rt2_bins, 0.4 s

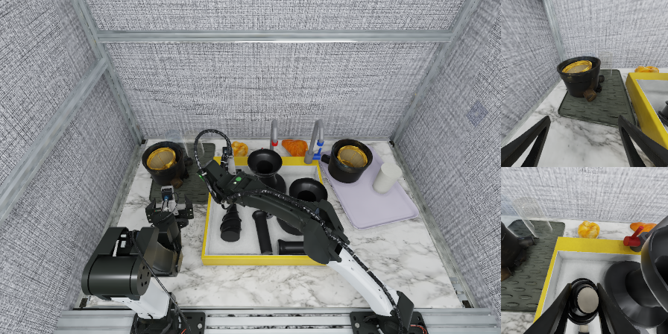R 449 143 126, 83 -1 -56, 2 -100 5, 34. L 351 343 113, 95 24 -18, 22 -97 -12, 93. Camera -132 76 862, 64 0 -77, 0 -100 0

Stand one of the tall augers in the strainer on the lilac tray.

0 104 125 175 135 114 122 255 128 128 128 128 128 128 0
